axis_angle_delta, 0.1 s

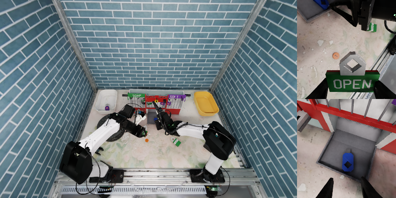R 349 -26 69, 65 27 -71, 36 -93 -2, 45. L 222 95 142, 3 -60 -80, -55 -68 48, 71. Camera -126 60 893, 64 -1 -77, 0 -100 1

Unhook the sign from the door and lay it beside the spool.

right position: 1.0 0.4 0.0; rotation: -0.27 -0.25 -0.93 4.2; gripper: 4.5
left position: 0.5 2.5 -2.5; rotation: 0.73 0.17 0.66 17.3; gripper: 3.1
